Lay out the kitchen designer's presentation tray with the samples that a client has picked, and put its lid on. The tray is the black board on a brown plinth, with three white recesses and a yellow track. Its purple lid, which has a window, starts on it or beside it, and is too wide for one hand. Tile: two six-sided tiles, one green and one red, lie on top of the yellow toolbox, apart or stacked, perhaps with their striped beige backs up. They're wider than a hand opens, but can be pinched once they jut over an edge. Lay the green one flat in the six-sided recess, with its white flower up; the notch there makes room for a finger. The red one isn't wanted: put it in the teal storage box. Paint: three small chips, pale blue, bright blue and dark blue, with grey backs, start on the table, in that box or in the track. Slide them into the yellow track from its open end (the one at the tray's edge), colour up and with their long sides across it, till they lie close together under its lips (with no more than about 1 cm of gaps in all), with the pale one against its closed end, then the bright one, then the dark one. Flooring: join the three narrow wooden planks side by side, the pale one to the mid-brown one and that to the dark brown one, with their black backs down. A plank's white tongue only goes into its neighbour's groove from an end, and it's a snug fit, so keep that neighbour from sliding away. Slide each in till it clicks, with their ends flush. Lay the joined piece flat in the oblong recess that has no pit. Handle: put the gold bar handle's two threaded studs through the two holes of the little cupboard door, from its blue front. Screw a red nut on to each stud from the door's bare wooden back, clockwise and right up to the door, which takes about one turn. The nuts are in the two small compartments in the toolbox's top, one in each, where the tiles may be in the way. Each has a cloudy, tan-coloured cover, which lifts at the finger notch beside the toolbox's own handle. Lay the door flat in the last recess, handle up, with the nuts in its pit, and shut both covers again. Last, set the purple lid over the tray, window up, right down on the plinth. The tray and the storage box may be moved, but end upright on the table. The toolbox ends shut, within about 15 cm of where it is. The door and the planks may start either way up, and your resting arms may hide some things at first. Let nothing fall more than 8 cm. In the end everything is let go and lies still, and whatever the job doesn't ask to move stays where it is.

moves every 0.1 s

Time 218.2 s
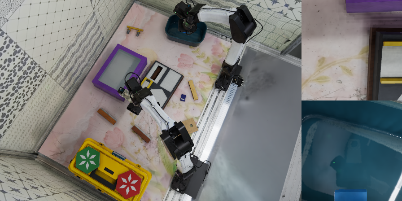C572 R542776451497593537600503500026 L476772332479597514551498586066

R457475464501486498490 L492462443506497513500
R454486461502486498490 L493465443506497513500
R450493460502486498490 L495465443505497513500
R448497461503486499490 L496466442505498513500
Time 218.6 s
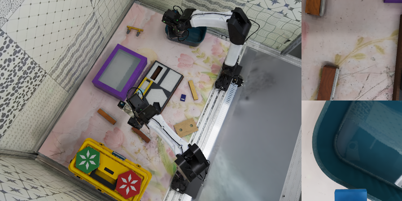C572 R526772437491592537598502520026 L477762313470594518548498588066

R447497462503486500490 L497466441504498513500
R449494461504486501490 L498468440503498512500
R450493460504486501490 L500470440502499511500
R454493455504485501490 L503472439502499510500
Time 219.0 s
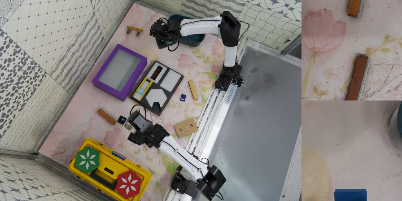C572 R509772422483591537592501538026 L476751294458588521544499590066

R458494452504485501490 L506474440502500509500
R464495448504486502490 L506483460501502506500
R467495446504486502490 L505493482500504503500
R470495443503486502490 L504502498499505500500
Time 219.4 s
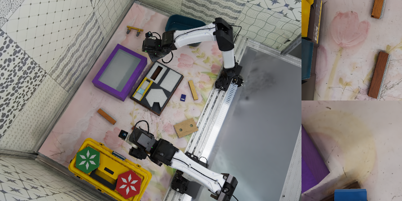C572 R497772404475590536583501555026 L477745281452585521542501591066

R471494441503487503490 L503504501499504500500
R473495439503487503490 L502502500
R474495438503487502490
R475495438503487502490
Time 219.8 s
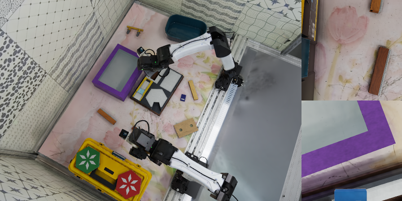C572 R490772385468589533573502568026 L478747281454586521544502590066

R475495438503487502490 L499497500
R480496438503487502490 L498496501
R484496437503487502490 L498498501
R491497435503487502490 L498499501
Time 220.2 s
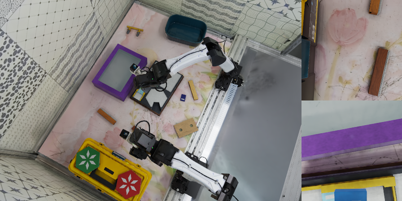C572 R482771360459587527559502581026 L478746281453585522545502589066

R496497434503487502490
R500497457503492501490
R500497480502496501490
R500497500
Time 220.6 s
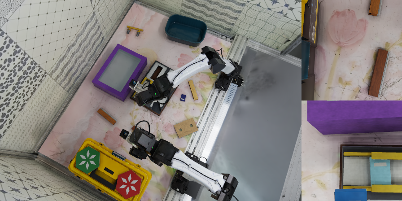C572 R483772343455586523549502587026 L478746281452585522545502590066

R497496508502502501490
R498496506
R499497503
R499497502
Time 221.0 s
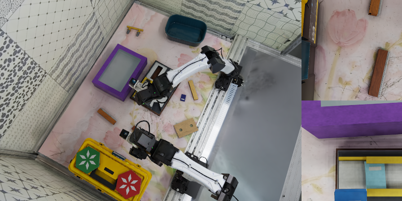C572 R483771346455586525550501586026 L478746281452585522545502590066

R499497501
R499497500
R499498499
hold
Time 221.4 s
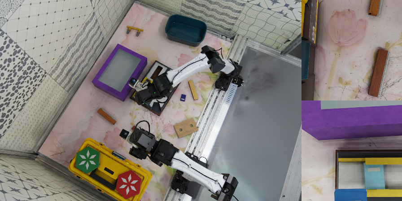C572 R482771346455586525551501586026 L478746281452585522545502590066

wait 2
R491512506499501501490
R482523512
R479530513
R480535513499500501490
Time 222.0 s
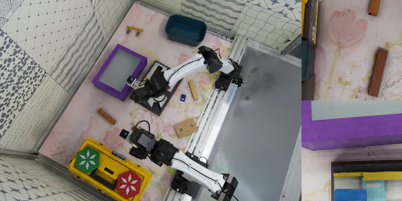C572 R478776350455585527553501585026 L478746281452585522545502590066

R488530504499499500490
R495524499499498499490
R499517494499497499490
R501513494499497499490
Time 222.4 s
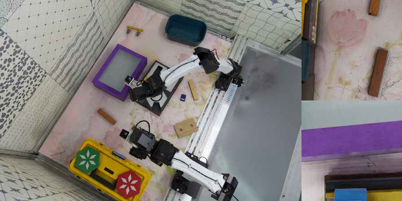C572 R475780352455585528554501584026 L478746281452585522544502590066

R502511494498498498490
R502511495498498498490
R503510495499498498490
R503510495499498498490
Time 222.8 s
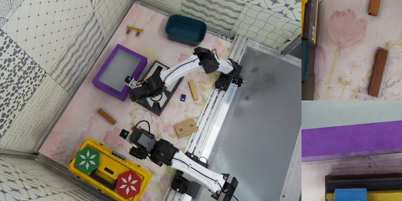C572 R475781352455585527554501584026 L478746281452585522544502590066

R503509495
R502508496
R502505496
R501502497
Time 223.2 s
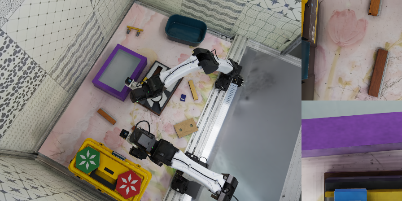C572 R476783351456586526552501585026 L478746281452585522544502590066

hold
hold
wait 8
R502500500
R503500499500499499490
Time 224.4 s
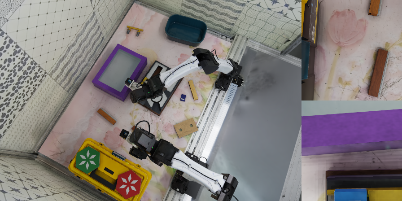C572 R476783351456586526552501585026 L478746281452585522544502590066

R504500498
R505500497501499498490
R505500497
R505500497
R505500498
R504500499
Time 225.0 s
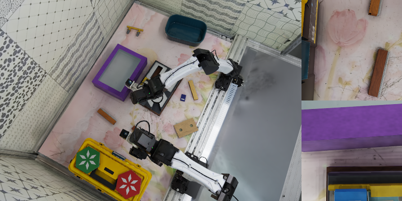C572 R477784350456586526551500586026 L478746281452585522544502590066

R503500500
hold
hold
hold
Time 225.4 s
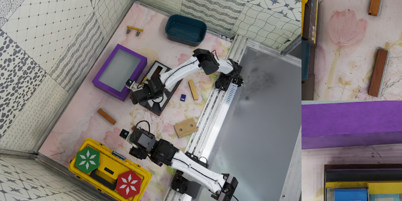C572 R478784350457586527551499586026 L478746281452585522544502590066

hold
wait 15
R499499500499500500514
R499499500499500500510
R499499500499500500509
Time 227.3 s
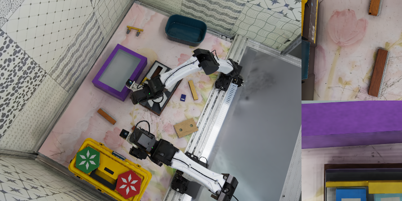C572 R478784350457587526551499586036 L478746281452585522544502590066

hold
hold
hold
R498487500499500503500
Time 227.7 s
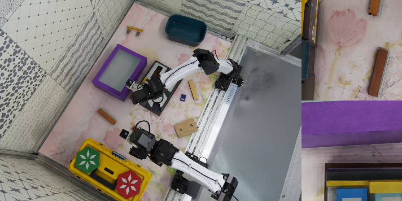C572 R478784350458587526551499586036 L478746281452585522544502590066

R496474500498500506500
R492473495495500502500
R488472490491501498500
R485478487489501494493
R490501487490501487493
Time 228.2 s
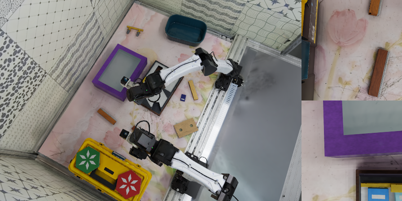C572 R470770344452586516550512586032 L478746281452585522544502590066

R505527497496501482476
R516537503500500481480
R522534506502500484481
R515523505502500490490
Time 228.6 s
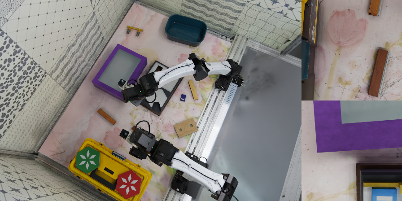C572 R471777343464592515551507586001 L478746281452585522544502590066

R508522504501501493500
R508528504502501492500
R508527504502501493500
R507523504502501494500
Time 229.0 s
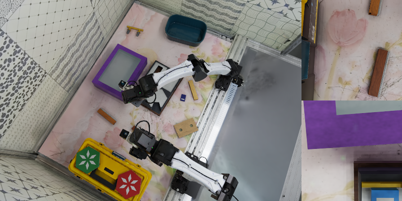C572 R472781343467593515551504586000 L478746281452585522544502590066

R505515504502501495500
R504512503501501496500
R504512503501501497500
R504511503501501497500
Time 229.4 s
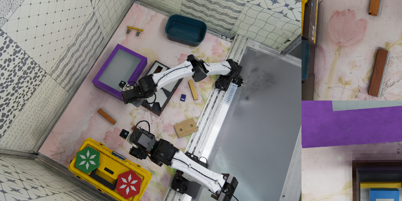C572 R473782344469594516552503585000 L478746281452585522544502590066

R504510503501500497500
R501506502
R501505501
R501504501
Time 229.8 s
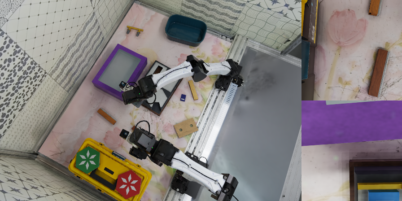C572 R473784344470594516552502585000 L478746281452585522544502590066

R501503501
hold
hold
R500499501500500500540
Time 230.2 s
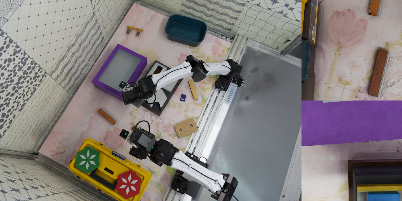C572 R474784344470594516552502585007 L478746281452585522544502590066

R500499500500500500540
R501499500500500500540
R501499500500500500540
R500499500500500500540
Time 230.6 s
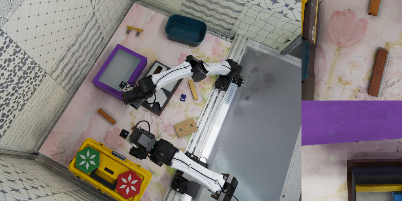C572 R474785344471594516552501585074 L478746281452585522544502590066

R500498500500500500522
R499498500500500501506
R499498500
R499498499
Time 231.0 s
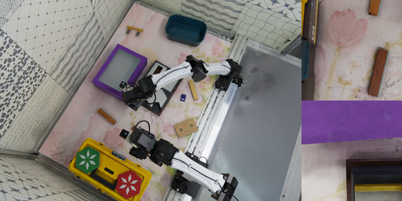C572 R474785344471594516552501585087 L478746281452585522544502590066

R499497499
R499497500
R498497500
R499498500
R499498500
R499498500
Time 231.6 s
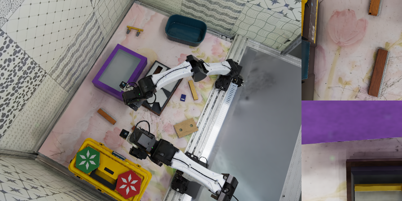C572 R474785344471594516552501585087 L478746281452585522544502590066

R499498500
R499498500
R499498500
R499498500
R499498500
R499498500
R499498500
hold
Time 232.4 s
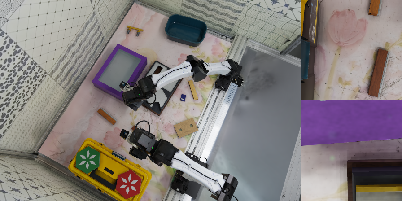C572 R474785344470594516552502585087 L478746281452585522544502590066

hold
hold
R500498500500500500487 L512495512498507498500
R500499500500500500487 L524490525495514495500
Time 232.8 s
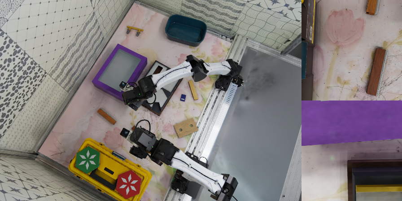C572 R474785344470594516552502585082 L478746282453585523546502589066

R499486500500500502486 L534486534493519494494
R498473500499500504493 L537488533492519493494
R509468511499500505494 L539495527490518492494
R520463523499499506500 L538500525488518492500
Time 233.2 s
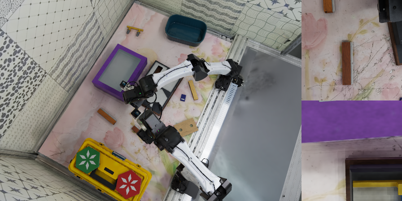C572 R474783344470594516552502585068 L489739297464588530567502574059

R534464535499498506500 L538506525488519493495
R533465541499498508500 L537509525488519494500
R532473543499497509500 L536513525488519495495
R533480541499496507500 L535515527488519496500
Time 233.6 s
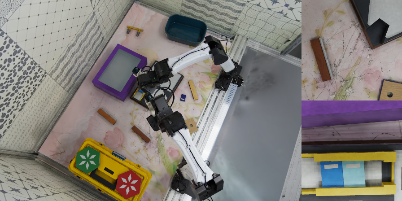C572 R492773361469593518552501585067 L503741310479594528585503552053

R535484540500495506500 L534519528488519496500
R536483539500495505500 L534522529489520497500
R538482538499495505500 L533525529489521497500
R539483538499494504500 L534526531490522497500
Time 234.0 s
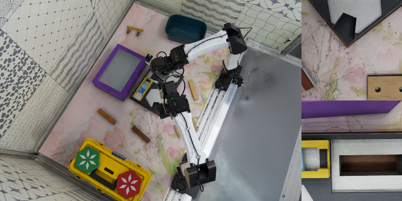C572 R507768377466592519551501586067 L514748322488597520595505532052

R540484539499494503500 L533530533491522497494
R541486539500493502500 L533533534492522498494
R543487539500493501500 L533537533492522498500
R544488538500492501500 L532540533492522498500
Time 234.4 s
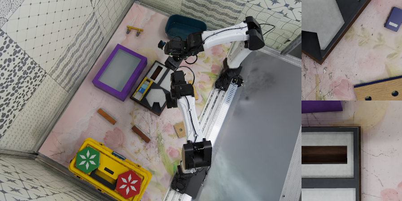C572 R520763391464591519551502586067 L524758332494599513599505511047

R545489538500492500500 L531543533493522498500
R547490537500491499500 L531546533493522498500
R549492536500491498500 L531548532493522498500
R549493535499490497500 L531549532493522498500
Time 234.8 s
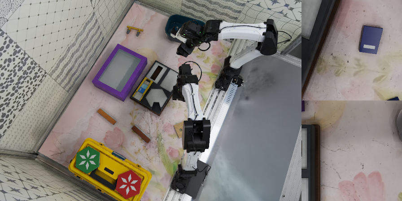C572 R537757410461589522552501586067 L535774345498600504599503486047

R532497518498490497500 L521533520495515499500
R515502501498489497500 L511517508497509499500
R501507488497489497500 L502503499498504499500
R499507489496492498500 L499499498
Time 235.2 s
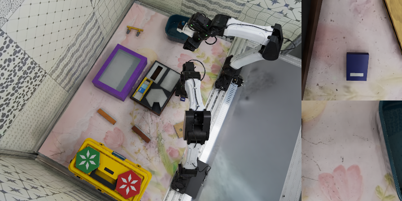C572 R544756415462590522548499587067 L539781350499600503597502476047

R498505491496494499500 L499500496
R498505492496495500500 L499502494
R499505494497497500500 L499503494
R499504496 L500503494
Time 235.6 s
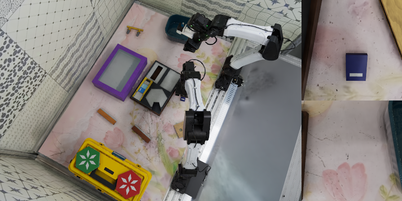C572 R544757413462591518544501590067 L540780350499600503597501475047

R499502499 L500503495
L500502496
L500503497
L500502498
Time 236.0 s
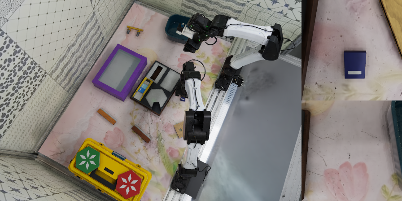C572 R544757413462591517544502590067 L540780349500600501597501475047

L500502498
L500502499
L500502499
L499502499
L499502499
L500502499
L500502499
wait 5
L501513504502500500500
L502526508504500500500
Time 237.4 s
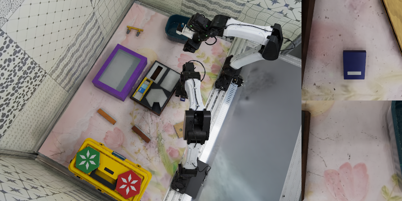C572 R544757413461591517544502590067 L540781349500600501597501475047

L502533509504500500500
L502531511504500500500
L502522511503500500500
L502516509502500500500
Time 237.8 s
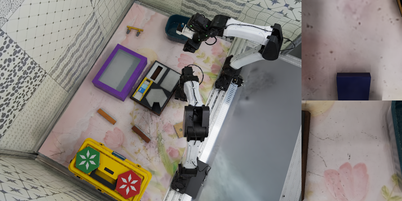C572 R544757413461591517544502590067 L540793348500600500597500475047

L501508507
L501503505
L501500504
L501499504
L500500504
L500499504
L501500504
L501500504
L500500503
L500499503
L500500503
L500500502
L500499503
L500500502
